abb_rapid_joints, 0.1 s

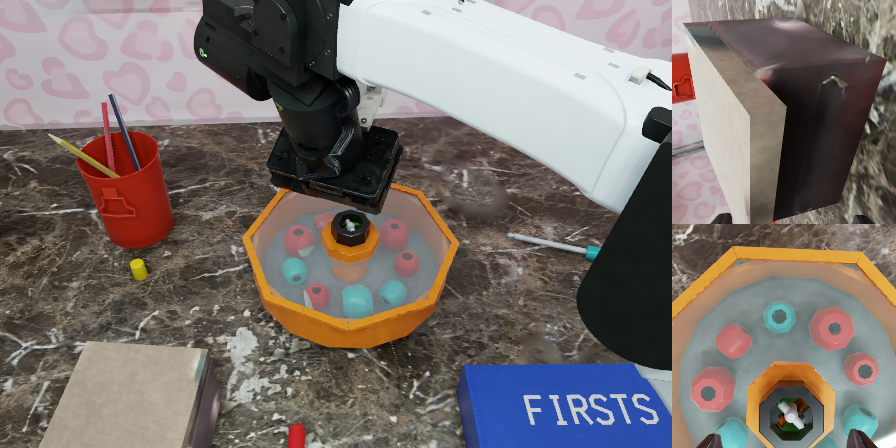R joints 46 131 134 -85 24 70, 372 -17 167, 38 -18 -91, -43 -90 -1, 59. L joints -98 71 26 -64 -56 -21, 123 189 79, 84 6 -53, -53 -3 -85, 55. Camera -56 19 543, 71 -4 -70, -6 -100 0
T_ROB_R: MoveAbsJ [46.1,131.0,134.0,-84.6,23.7,69.8], vmax, fine, tool0;
T_ROB_R: g_MoveTo 58.5;
T_ROB_L: MoveAbsJ [-97.9,70.8,26.5,-63.8,-55.9,-21.3], vmax, fine, tool0;
T_ROB_L: g_MoveTo 54.9;

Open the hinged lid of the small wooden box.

T_ROB_R: MoveAbsJ [46.0,130.1,131.2,-82.4,23.4,69.6], vmax, fine, tool0;
T_ROB_R: g_MoveTo 58.2;
T_ROB_L: MoveAbsJ [-95.6,69.0,25.9,-60.4,-56.6,-15.2], vmax, fine, tool0;
T_ROB_L: g_MoveTo 56.0;
